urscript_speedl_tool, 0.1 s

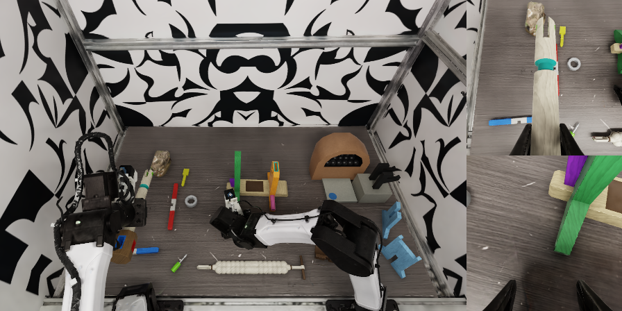R -1 851 413, -13 74 65, 96 -6 26, 61. L -265 653 346, 0 81 58, 100 0 0, 26. Camera 882, 0 78 63, 100 0 0

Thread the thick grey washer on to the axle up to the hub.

speedl(in_tool([0.078, -0.092, 0.076, 0.50, 0.00, -0.52]), a=5) # right
rq_move(68) # right
speedl(in_tool([0.000, -0.003, 0.000, 0.00, 0.00, 0.00]), a=5) # left
rq_move(220) # left
